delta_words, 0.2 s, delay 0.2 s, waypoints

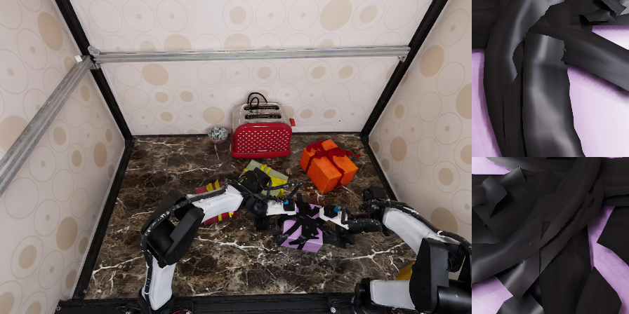R 291 791 347, -73 67 15, 20 0 98, 71. L 149 793 373, 72 68 -16, -20 -2 -98, 71. Camera 877, 0 77 64, 100 0 0

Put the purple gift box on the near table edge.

R left 54 up 4 near 10 tipleft 2 close 1 L left 37 up 7 near 19 tipaway 1 cw 2 tipright 3 close 1
